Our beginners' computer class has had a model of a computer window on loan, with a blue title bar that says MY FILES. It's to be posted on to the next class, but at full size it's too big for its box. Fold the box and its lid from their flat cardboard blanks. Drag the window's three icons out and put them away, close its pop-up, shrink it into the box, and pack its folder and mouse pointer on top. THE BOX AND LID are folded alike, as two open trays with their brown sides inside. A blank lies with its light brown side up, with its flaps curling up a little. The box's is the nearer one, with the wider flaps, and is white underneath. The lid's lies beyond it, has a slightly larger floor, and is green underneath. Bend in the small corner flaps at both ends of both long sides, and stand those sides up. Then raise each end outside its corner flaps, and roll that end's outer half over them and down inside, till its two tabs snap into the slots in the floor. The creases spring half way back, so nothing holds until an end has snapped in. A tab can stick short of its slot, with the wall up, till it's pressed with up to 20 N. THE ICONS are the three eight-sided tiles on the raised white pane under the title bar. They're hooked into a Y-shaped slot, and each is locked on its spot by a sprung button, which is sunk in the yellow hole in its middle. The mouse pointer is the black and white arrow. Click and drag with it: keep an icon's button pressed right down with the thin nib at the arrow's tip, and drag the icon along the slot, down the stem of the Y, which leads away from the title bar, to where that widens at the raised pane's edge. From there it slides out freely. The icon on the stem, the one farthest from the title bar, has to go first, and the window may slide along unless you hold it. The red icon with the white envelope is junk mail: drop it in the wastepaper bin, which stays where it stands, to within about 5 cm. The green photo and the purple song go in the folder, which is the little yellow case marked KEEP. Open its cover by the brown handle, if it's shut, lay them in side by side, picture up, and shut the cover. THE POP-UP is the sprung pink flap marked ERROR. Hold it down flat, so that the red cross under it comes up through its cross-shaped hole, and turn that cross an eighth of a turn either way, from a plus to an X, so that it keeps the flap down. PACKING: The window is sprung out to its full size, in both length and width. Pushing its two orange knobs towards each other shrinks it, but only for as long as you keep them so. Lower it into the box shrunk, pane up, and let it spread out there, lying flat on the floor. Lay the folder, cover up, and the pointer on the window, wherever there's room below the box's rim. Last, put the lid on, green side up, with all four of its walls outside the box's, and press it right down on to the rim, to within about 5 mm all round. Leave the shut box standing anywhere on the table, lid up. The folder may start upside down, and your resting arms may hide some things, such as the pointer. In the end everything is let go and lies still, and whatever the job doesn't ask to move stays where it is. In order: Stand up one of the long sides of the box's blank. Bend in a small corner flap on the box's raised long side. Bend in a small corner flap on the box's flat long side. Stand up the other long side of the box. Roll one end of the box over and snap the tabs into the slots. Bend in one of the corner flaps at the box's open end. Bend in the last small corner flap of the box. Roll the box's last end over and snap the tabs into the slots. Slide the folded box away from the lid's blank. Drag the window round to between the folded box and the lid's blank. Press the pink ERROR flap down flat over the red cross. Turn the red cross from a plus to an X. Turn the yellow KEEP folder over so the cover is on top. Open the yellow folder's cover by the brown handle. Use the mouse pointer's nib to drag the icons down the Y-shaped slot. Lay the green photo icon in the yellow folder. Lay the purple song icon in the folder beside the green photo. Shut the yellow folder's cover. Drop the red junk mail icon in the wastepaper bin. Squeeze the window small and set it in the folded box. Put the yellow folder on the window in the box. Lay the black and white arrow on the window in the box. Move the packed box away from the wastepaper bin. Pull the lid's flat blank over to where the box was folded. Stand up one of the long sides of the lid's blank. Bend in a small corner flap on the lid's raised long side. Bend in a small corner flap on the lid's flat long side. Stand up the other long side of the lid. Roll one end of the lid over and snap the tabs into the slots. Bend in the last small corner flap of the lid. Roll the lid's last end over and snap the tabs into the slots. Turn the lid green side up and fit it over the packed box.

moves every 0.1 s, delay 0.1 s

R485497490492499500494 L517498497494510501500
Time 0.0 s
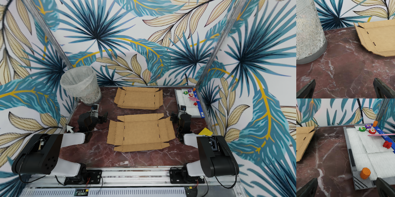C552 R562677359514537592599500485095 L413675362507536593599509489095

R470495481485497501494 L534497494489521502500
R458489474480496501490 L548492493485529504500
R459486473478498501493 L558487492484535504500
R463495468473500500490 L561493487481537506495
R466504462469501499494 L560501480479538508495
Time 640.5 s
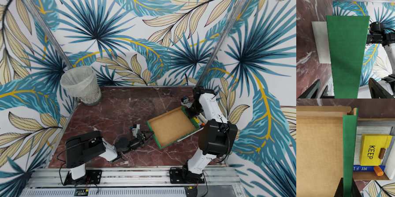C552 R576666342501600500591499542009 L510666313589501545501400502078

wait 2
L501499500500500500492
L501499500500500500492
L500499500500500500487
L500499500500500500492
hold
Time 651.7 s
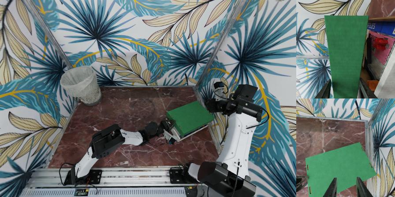C552 R588622342494571570600500508031 L549669331591506541497600491043

L500497503498500497490
L500497503
L500497503
L500498503
L500498502
L500498501
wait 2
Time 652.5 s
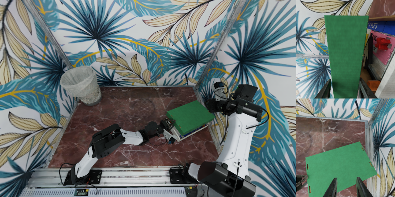C552 R588622342494571570600500508031 L549668332591505541499599489043

hold
hold
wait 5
L500504500
L500508500
L500512500
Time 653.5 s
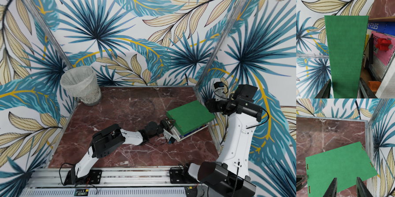C552 R588622342494571570600500508031 L549668332591504541500599489043

L500514500
L499513500
L499510500501501499490
L498506496
L498503492
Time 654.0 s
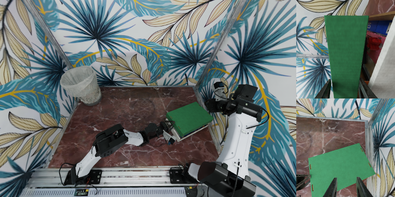C552 R588622342494571570600500508031 L549674332591505541500599489043

L497502489
L495503487
L494504486
L495502484
L496500486
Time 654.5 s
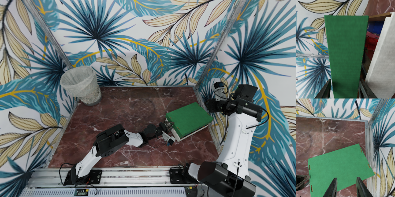C552 R588622342494571570600500508031 L548675331591503541501599489043

L496499486
L496498486
L496498486
L496498488
L497498490
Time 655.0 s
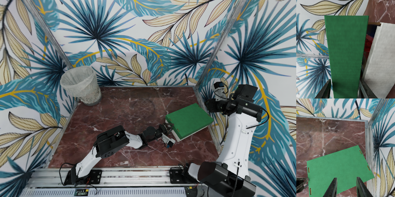C552 R588622342494571570600500508031 L547675328591502541502599490043

L497497492
L498496492
L498496492
L498496492
L498496492
L498496492
L499495493
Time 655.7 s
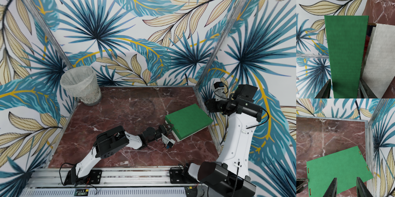C552 R588622342494571570600500508031 L546676327591503541501599490043

L500495495
L500496497
L500497498
L500497498
L501497498
L500497498
L500497498
L500497498
L500497498
L501498498
L501498498
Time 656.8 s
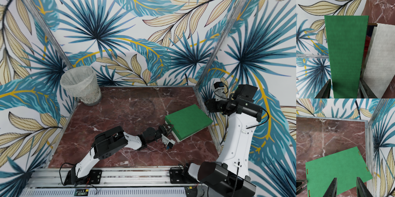C552 R588622342494571570600500508031 L546675326591505541500599489043

L501498498
L501498498
L501498498
L501498498503501500490
L501498498504501501490
L501498498505501502490
L500498498506501502490
L500498498506500502490
L500498498506500502490
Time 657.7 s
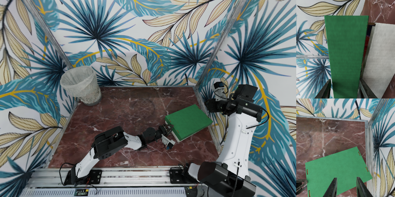C552 R588622342494571570600500508031 L546675326591505541498600491043

L500498498507500502490
L500499499506500501490
L499500500505500500490
L499501500504500499490
L498502500504501499490
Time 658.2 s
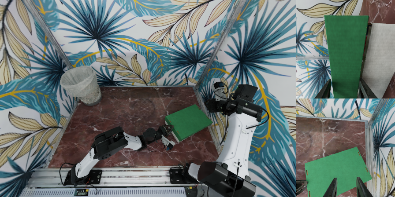C552 R588622342494571570600500508031 L546676326591505542497600494043

L498503500504500498490
L498504500504500498490
L498506501504500498490
L499507501504500498490
L499509501504500497490
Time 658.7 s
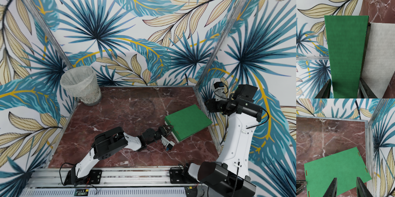C552 R588622342494571570600500508031 L545675325591504542497600496043

L499512501504500498490
L498518501503500499490
L498523501
L498524501
L497525502
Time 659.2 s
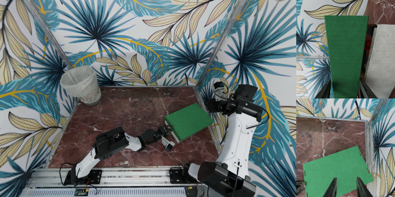C552 R588622342494571570600500508031 L546674325591499541502600498043

L497522502
L498521502
L498520503
L498520503
L498520503
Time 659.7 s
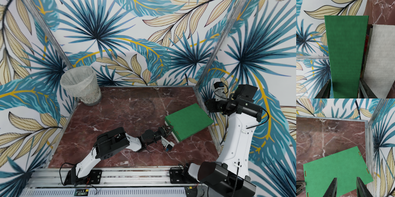C552 R588622342494571570600500508031 L545675325591499541502600498043

L498520503
L498520503
L498518503
L499515503
L499512503
L499511503499500503490
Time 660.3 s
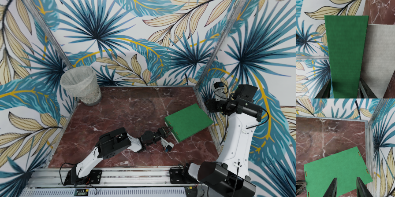C552 R588622342494571570600500508031 L545677324591497541503600501043

L499511503499500503490
L499511503499500503490
L499511503498500503490
L499511503498500503490
L500511502498500503490
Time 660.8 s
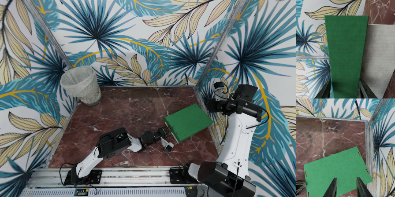C552 R588622342494571570600500508031 L545677324591496541503600501043

L500510502498500503490
L500510502498500503490
L500510503498500503490
L500510502498500503490
L500510502498500503490
L500510502498500503490
L500510503498500503490
L500499503498500503490
L502487503498500503490
L502476502497500503490
L503465503497500503490
L503457504497500502490
L502451504
L502445504
L503439505499500497490
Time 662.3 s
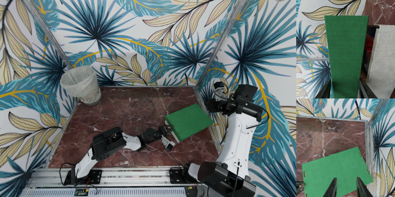C552 R588622342494571570600500508031 L546671324591504540497600498043

L503435505499499495490
L503433505499499495490
L501434505499499495490
L500436505499499495490
L499448504499499495490
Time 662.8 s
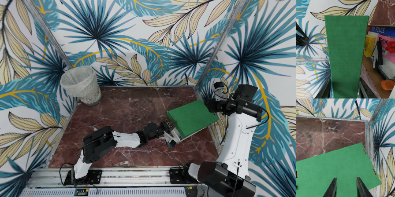C552 R588622342494571570600500508031 L548657325591505540496600497043

L498459503499499495490
L497469502499499495490
L497472502500499495490
L497469502500499494490
L497467502501499494490
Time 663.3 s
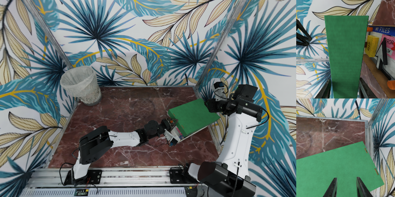C552 R588622342494571570600500508031 L548654326591507540494600495043

L497466502501499493490
L497465503501499493490
L497465503501499492490
L497464503501499492490
L497464503501499492490
L497464503501499492490
L497464503502499492490
L500500500500500500490
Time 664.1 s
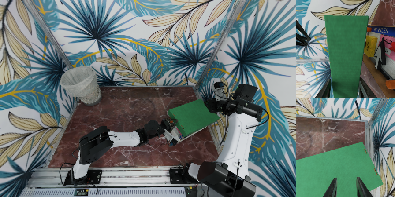C552 R588622342494571570600500508031 L548654326591508540494600495043

L500500500
hold
hold
hold
L500498501
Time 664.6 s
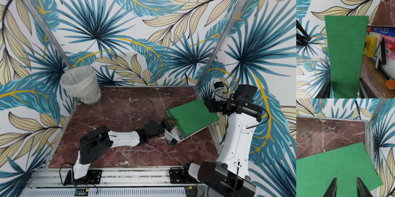C552 R588622342494571570600500508031 L548654326591508540494600494043

L500498500
L500499500
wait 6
L499492501501500498490
L499484501501499497490
L499484501501499497490
L499485500501500497490
L499485501501499497490
L499485501501499497490
L499485501501500497490
L499485502501499497490
L499485501501499497490
L499485500501500497490
L499485501501499497490
L499485501501499497490
L499485501501500497490
L499485501501499497490
L499485501501499497490
L499485501501500497490
L499485501501499497490
L499485500501500497490
L499485501501500497490
L499485501501499497490
L499485500501500497490
L499485501501500497490
L499485501501499497490
L499485500501500497490
L499485500501500497490
L498494503500499496490
L498503505499499496490
L498512508498499495490
L498524509497498496490
L498535509495499497490
L498538507495499498490
L498532506495499497490
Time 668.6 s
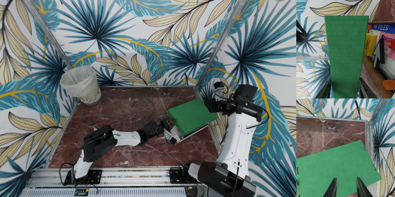C552 R588622342494571570600500508031 L548660329591506541497600493043

L498526504497499496490
L498521502498500496490
L498520500498500496490
L498520500498500497490
L498521499499500497490
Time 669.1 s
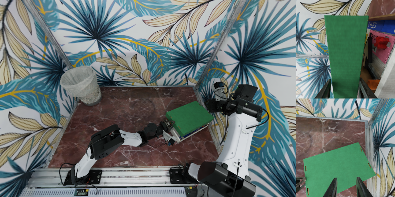C552 R588622342494571570600500508031 L547669330591505542498600491043

L497516496
L496511492
L495506490
L495504490
L496503488
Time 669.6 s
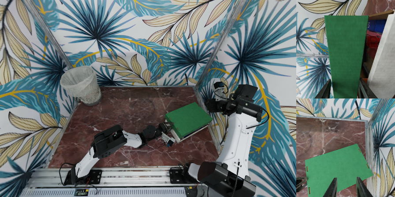C552 R588622342494571570600500508031 L546673329591504542500600491043

L497502487
L498502488
L498501488
L497500488
L497500488
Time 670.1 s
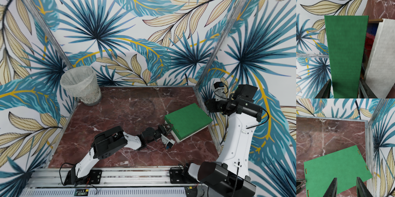C552 R588622342494571570600500508031 L545674327591503542501600491043

L498500490
L499499492
L499499492
L499499493
L499499493
L499499493
L499499493
L499499493
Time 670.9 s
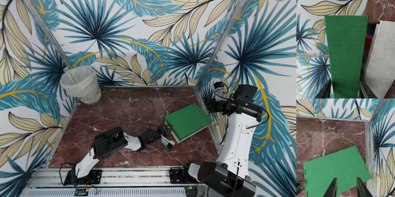C552 R588622342494571570600500508031 L545674326590503543501600491043

L500499494
L500499495
L501499497
L501499498
hold
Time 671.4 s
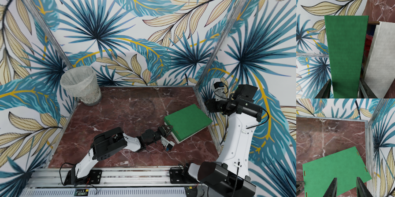C552 R588622342494571570600500508031 L544674324590503543501600491043

L501499498
L501499498
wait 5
L500501499
L500501498
L500501498501501501490
L500502498
L500502498
L500503498502500502490
L501503497503500502490
L501503497503500502490
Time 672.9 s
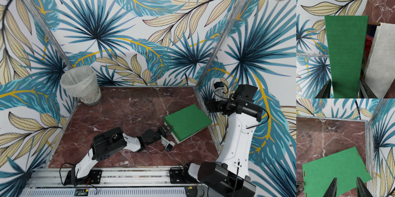C552 R588622342494571570600500508031 L545674324590504543501599490043

L500503497503500502490
L500503498503500502490
L500503498503500502490
L500502498502500502490
L500502499
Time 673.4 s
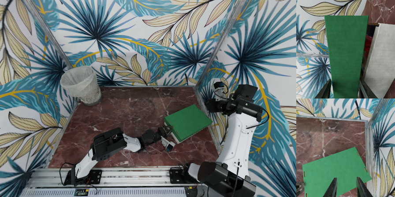C552 R588622342494571570600500508031 L545674324590504544500600491043

L500503499
L500503499
L500502499
L500502499
L500502499
L500503499
L500503499
L500502499
L500502499
L500502499
L500503499503501501490
L500504498504501502490
L500504498504501502490
L499504498504501502490
L500504497505501502490
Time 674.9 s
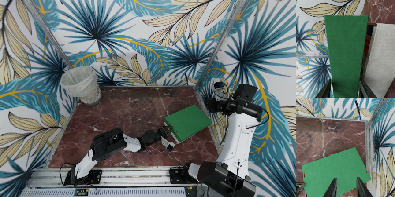C552 R588622342494571570600500508031 L545674323590505543499600493043

L499505497505501502490
L500505497505501502490
L500505497505501502490
L500504498504501501490
L500504498504500501490
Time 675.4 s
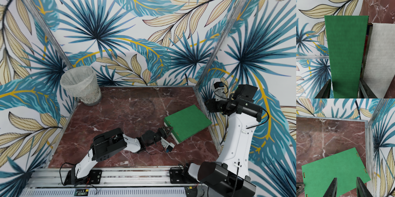C552 R588622342494571570600500508031 L544675323590505543497600496043

L500504499503500501490
L500504499
L500503499
L500503499
L500503499
L500503500
L500503500
L500503500
L500503500
